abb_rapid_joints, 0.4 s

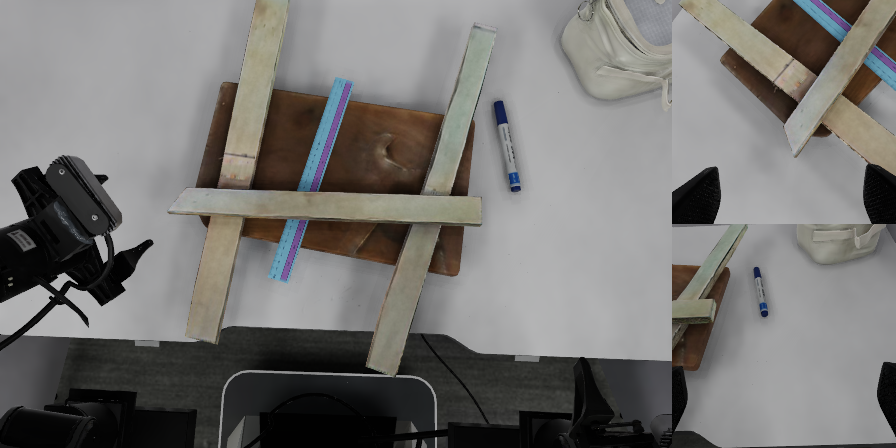R joints 1 0 -29 -1 67 1, 97 -308 253, 85 1 -53, -1 -100 -3, 99. L joints -6 56 -48 -17 54 57, 239 227 252, 49 -30 -82, -77 -60 -24, 76. Camera 102 -9 859, 22 1 -98, 4 -100 0
T_ROB_R: MoveAbsJ [1.5,0.0,-29.4,-0.7,66.6,1.0], vmax, fine, tool0;
T_ROB_R: g_MoveTo 99.2;
T_ROB_L: MoveAbsJ [-5.7,55.8,-47.8,-17.5,54.0,57.3], vmax, fine, tool0;
T_ROB_L: g_MoveTo 76.4;

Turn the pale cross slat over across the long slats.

T_ROB_L: MoveAbsJ [-14.7,85.3,-57.3,-38.2,51.2,86.5], vmax, fine, tool0;
T_ROB_L: g_MoveTo 66.8;
